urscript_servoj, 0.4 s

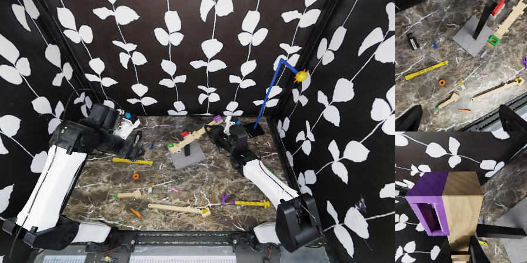R joints 20 79 55 13 -17 67, 405 -99 277, 77 60 -20, 5 -37 -93, 20. L joints -21 80 109 -89 5 5, 261 192 333, 43 -25 -87, -45 -89 4, 93. Camera -118 -48 892, 64 -1 -77, 0 -100 1
servoj([0.3553, 1.3870, 0.9590, 0.2198, -0.2987, 1.1636]) # right
rq_move(201) # right
servoj([-0.3703, 1.3993, 1.8945, -1.5485, 0.0825, 0.0788]) # left
rq_move(0) # left

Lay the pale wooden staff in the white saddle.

servoj([0.3511, 1.4474, 0.9304, 0.4164, -0.2769, 1.1404]) # right
rq_move(255) # right
